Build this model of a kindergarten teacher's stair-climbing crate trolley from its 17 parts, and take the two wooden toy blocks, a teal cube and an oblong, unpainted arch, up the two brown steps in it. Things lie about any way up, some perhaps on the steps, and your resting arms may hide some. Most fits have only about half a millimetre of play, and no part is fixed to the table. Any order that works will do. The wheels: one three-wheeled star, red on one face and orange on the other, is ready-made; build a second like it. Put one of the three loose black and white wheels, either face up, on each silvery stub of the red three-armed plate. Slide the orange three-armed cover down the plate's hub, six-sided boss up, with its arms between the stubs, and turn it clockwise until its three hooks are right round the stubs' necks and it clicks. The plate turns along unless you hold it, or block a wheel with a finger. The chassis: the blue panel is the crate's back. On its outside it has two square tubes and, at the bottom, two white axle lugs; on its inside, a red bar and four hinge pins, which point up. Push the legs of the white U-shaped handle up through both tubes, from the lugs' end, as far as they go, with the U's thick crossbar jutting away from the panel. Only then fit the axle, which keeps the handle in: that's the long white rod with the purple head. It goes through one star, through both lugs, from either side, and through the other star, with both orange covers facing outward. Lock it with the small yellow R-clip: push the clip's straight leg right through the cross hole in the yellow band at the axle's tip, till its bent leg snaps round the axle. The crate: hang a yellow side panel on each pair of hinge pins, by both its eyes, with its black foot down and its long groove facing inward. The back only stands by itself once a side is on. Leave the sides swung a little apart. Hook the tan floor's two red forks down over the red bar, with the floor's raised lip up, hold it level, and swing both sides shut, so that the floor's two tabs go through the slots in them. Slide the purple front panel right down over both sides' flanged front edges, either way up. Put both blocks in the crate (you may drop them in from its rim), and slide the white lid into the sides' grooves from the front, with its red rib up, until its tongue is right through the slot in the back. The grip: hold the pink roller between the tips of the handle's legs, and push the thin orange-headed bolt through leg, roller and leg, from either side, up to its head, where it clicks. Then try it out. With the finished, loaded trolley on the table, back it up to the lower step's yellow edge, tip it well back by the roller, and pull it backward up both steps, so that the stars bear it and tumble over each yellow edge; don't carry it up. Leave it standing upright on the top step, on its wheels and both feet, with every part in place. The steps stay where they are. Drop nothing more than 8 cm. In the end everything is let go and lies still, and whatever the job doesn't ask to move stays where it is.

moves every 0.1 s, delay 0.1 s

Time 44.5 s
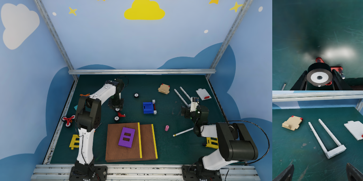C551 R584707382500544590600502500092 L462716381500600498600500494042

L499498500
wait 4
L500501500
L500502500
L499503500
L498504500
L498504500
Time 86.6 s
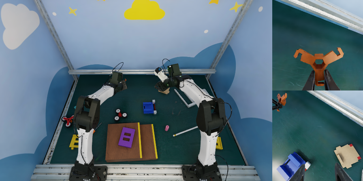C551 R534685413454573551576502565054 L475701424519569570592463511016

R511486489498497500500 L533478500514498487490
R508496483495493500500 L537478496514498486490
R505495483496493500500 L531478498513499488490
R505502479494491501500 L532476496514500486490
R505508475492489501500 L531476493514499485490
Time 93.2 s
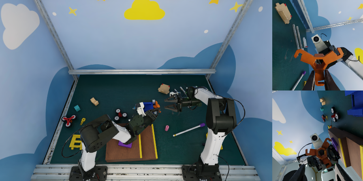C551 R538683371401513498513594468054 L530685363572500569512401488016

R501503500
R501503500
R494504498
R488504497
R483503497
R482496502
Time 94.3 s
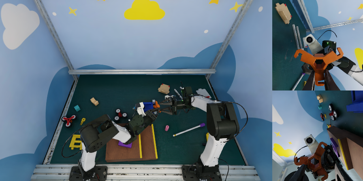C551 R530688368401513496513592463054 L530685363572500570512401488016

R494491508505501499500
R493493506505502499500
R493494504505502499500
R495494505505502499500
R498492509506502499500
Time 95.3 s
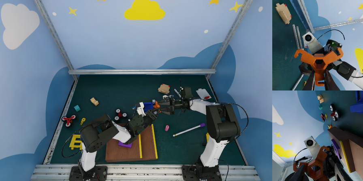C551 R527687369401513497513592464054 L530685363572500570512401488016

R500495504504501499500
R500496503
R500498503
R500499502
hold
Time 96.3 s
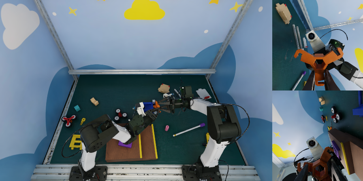C551 R527685370401514499513593467029 L530685363572500570512401488016

hold
hold
hold
R500501500500500500471
R500501500500500500471
R500500500500499501476
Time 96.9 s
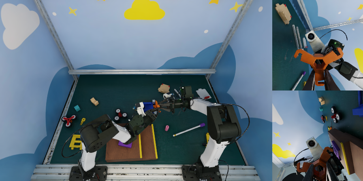C551 R527685370401514499514593467024 L530685363572500570512401488016

R500500500500499501476
R500500500500500501476
hold
hold
hold
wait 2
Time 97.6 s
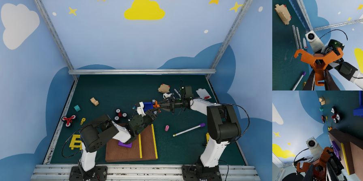C551 R527685370401514499513594468024 L529685363572500570512402487016

hold
hold
hold
hold
R500501498
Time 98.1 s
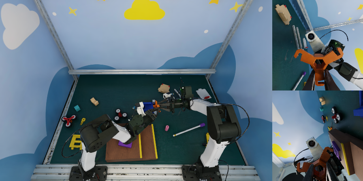C551 R527685370401513499513594468024 L529685363572500570512402487016

hold
hold
hold
L500501500500500500522
L500500500500500500522
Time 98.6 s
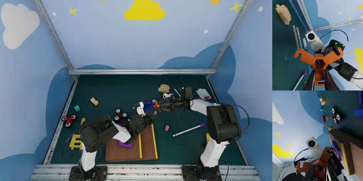C551 R527685370401513499513594467024 L529685363572500570512402488019

L500500500500500500518
hold
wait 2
L498498498
L495498495
L492498492
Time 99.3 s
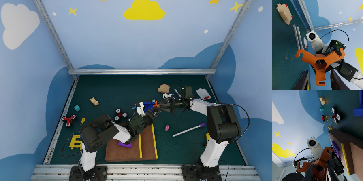C551 R527685370401513499513594468024 L529686363572502570513401489037

L491495491
L493490493502500498500
L494490493503500498500
L495489493503500497500
L494488492503500497500
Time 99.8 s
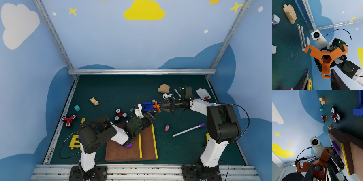C551 R527686370401513499513594467024 L526689361572505570516402491037

L494486491504500496500
L495484492504500496500
L497484494504500496500
L498484497504499496500
L499485498504499496500
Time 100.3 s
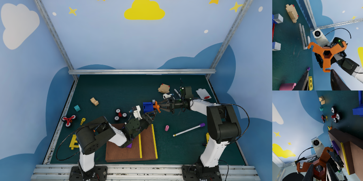C551 R527686369401513499513594467024 L524689359572505569516402491037

L499486498504499496500
L499486498504499496500
L499487499503499497500
L499488499503499497500
L499491500502499498500
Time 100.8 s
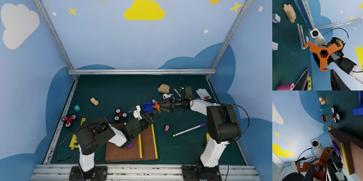C551 R527686369401513499513594467024 L524686358572502569513401489037

L499496500
hold
hold
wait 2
R510498505500502500490 L488500492500500502500
R520498509500503499490 L475500485501499504500
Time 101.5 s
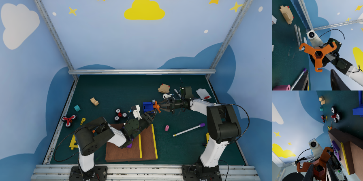C551 R527686369401513498513593466024 L523685358571500570512401488037

R519497509501503500490 L477499486501499504500
R525495513501506500490 L479498500502499509500
R527498512499508500490 L481501512502499516500
R532494516498511500490 L476511522500500524500
R534488520500513500490 L474518529499500529500
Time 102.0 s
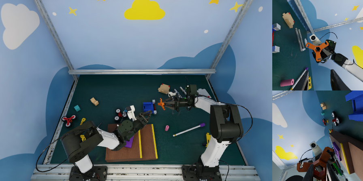C551 R538684374401514508510593465024 L513680357570502572521404483037

R514489518505508498490 L474528530497503532500
R495491516511502494490 L475532528495505533500
R488497511510499494490 L483529517494506525500
R482500514512498491490 L480529513493507523500
R480504517514498489490 L476529512493508523500
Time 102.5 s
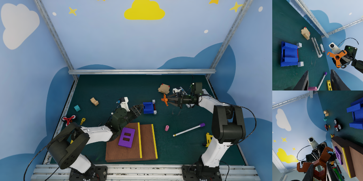C551 R540680378402514512510595470024 L503684367565522573547413483037

R482508517513499489490 L476524513494506520500
R481512517513498488490 L471521512493507519495
R481515516513498487490 L471522508492509519495
R480514517514498487490 L466523508491509518500
R479514515514497487490 L463523504491509517494
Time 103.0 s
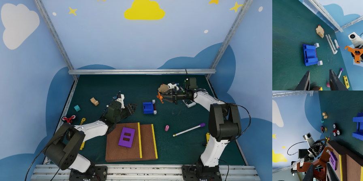C551 R531679383403522509521597489024 L489692374560542568567427485032

R480514514514497487490 L463525499489511515494
R480515514514496487490 L462524497489512514500
R486514511511498489490 L473518496490510510500
R486514510511498489490 L474516491490511508495
R485515510512497489490 L471518487489511506495
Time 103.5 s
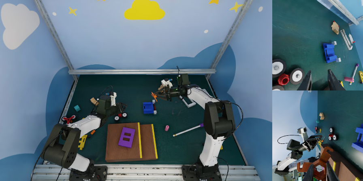C551 R523679385405530507530595504024 L476697376557555561576437485026

R481514512514496489490 L462519487488511505500
R485513510511497490490 L470515489489509503500
R485514509511497490490 L474514485490511500495
R485514509512496490490 L473516481489512497495
R482514510514495489490 L466519478487511496500
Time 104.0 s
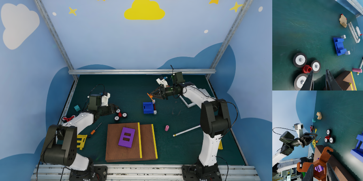C551 R516681387407538505538591520024 L461701374558562553579441482018

R485514508511496490490 L474517480488509496500
R485514507512496490490 L480520478490510492495
R484514507513495489490 L481524475492509489495
R481515508514494489490 L475529475492508486500
R477515506516492488490 L493534482492507487488
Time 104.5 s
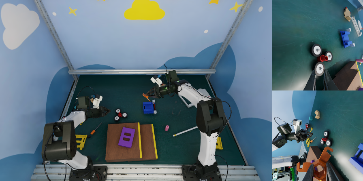C551 R509682388410544502542583536024 L446707371562562548576438481013

R476517505517492487490 L517537489493507487488
R481517504515493488490 L530531493494507489500
R480518504516492488490 L523518496496504490500
R478518504518491487490 L511506499497501492500
R474519503521489486490 L505502498496500493500
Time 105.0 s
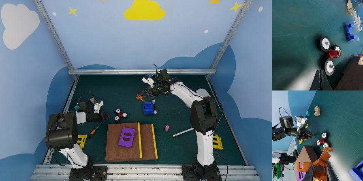C551 R499684387415553499544571555024 L449717370568559543572434477000

R472520500522487486490 L505504494494500493500
R473521498522486486490 L505505492493500493500
R475522499521486486490 L505506492492500493500
R476522499521486485490 L505506492493500494500
R477522498521486486490 L503505493494500495500
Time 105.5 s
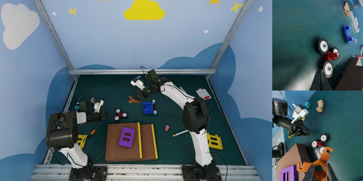C551 R488687384422562497538552576024 L450717371570558542570432478000

R477523496522486486490 L502503494496500497500
R478524494521485486490 L501502496497500498500
R478524495521485486490 L499502497
R478524495521485486490 L499502498
R479526494521485486490 L498501499
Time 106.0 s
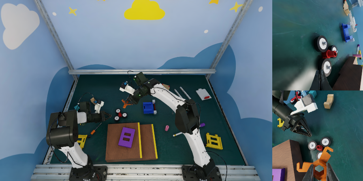C551 R476691379430572497524528593024 L451717369572557540567428480000

R480527494521484486490
R481531495519484486490
R483533497516486486490
R488533499513489487490
R494532502509493488490
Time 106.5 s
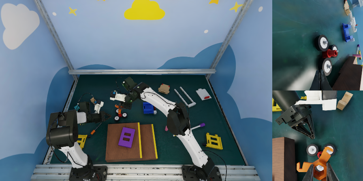C551 R465700373440580497503506600024 L451717369572557539567428481000

R499529504507496490490
R501525506505498491490
R501522505504499492490
R500520504504499493490
R500520502503499493490
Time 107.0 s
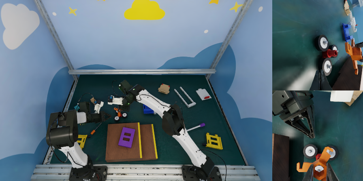C551 R464706373446584497498502600024 L451717369572557540567428481000

R499520502503499494490
R499520503503500494490
R500518503503500494490
R500515504503501495490
R501512504503501495490
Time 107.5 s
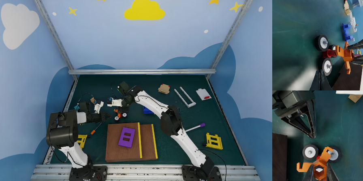C551 R463709373448585496496502600024 L451717369572557540567428481000

R501511504503501496490
R501511504503501496490
R501511504502501496490
R501510503502501497490
R501507502
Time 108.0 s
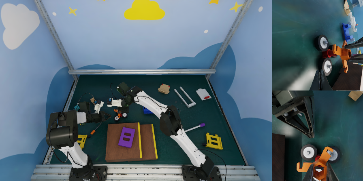C551 R463711373450586498497501600024 L451717369572557540567428481000

R501503500
R501502500
hold
hold
hold
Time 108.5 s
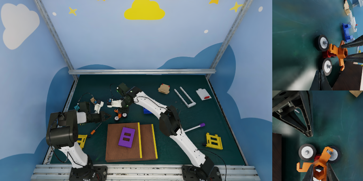C551 R464712373451587498497500600024 L451717369572557540567428481000

R499497501
R499496501
R499496501
R499496500
R499496500
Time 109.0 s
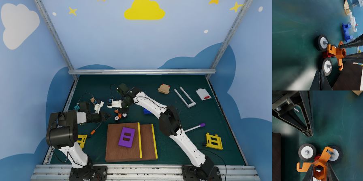C551 R464713373452587498497500600024 L451717369572557540567428481000

R499496500
R500496500 L502502502
R500496500 L505504503
R500496500 L507506505
R500496500 L509508506
R500496500 L508507505
R500496500 L508506505
R499496500 L508506505
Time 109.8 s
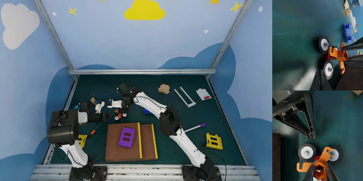C551 R464713373452587498497500600024 L452719370572556540567428480000

R499496500 L508507505
R499496500 L509508505
R499496500 L509508505
R499496500 L508507504
R499496500 L506505503
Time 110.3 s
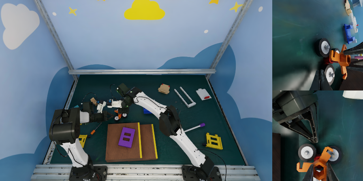C551 R464713373452587498497500600024 L454721372573556539567428480000

R499496500 L503504502
R500496500 L503504501
R499496500 L503504500
R499497500 L503504500
R500498500 L502503499
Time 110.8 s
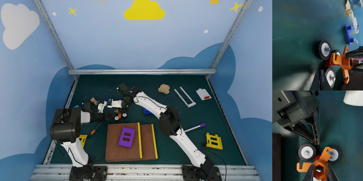C551 R464712373451587498497500600024 L455721372572557540567428481000

hold
hold
hold
hold
hold
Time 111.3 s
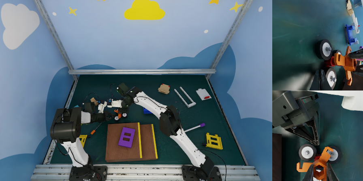C551 R464712373451587498497500600024 L456722372572557540567428481000

hold
R501502501
R502503502
R501505502500500501490
R501506501
R500508501
R500508501
R500509501
R501510501
